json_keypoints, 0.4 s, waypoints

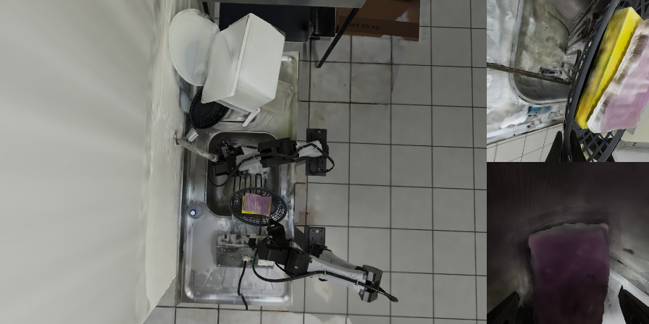R 427 -212 38, 25 -44 -86, -88 -48 -1, 90. L 225 88 286, 24 -59 -77, 25 -73 64, 5. Camera 345 -62 1480, 0 -8 -100, -100 -4 0
{"right": {"points": [397.0, -159.0, 141.4, 475.8, -185.8, 39.0, 379.0, -238.2, 37.4]}, "left": {"points": [196.1, 159.0, 377.6, 228.3, 78.4, 293.7, 222.0, 96.9, 277.4]}}

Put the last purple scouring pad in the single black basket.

{"right": {"points": [402.2, -167.5, 125.0, 480.0, -193.8, 21.5, 383.7, -248.3, 22.1]}, "left": {"points": [196.2, 159.0, 377.6, 227.8, 80.6, 291.9, 222.8, 95.1, 279.1]}}
